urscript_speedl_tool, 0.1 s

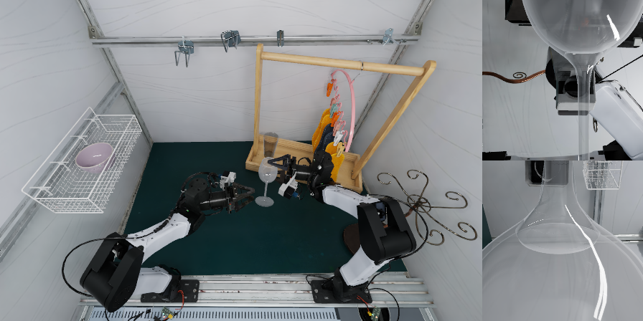R 103 609 491, -98 0 19, 0 -100 1, 68. L 27 617 378, 99 2 17, 2 -100 4, 45. Camera 866, -1 75 66, 100 1 0

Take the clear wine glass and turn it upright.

speedl(in_tool([0.000, 0.000, 0.000, 0.00, 0.00, 0.00]), a=5) # right
rq_move(85) # right
speedl(in_tool([0.000, 0.022, 0.083, 0.00, 0.00, 0.00]), a=5) # left
rq_move(127) # left
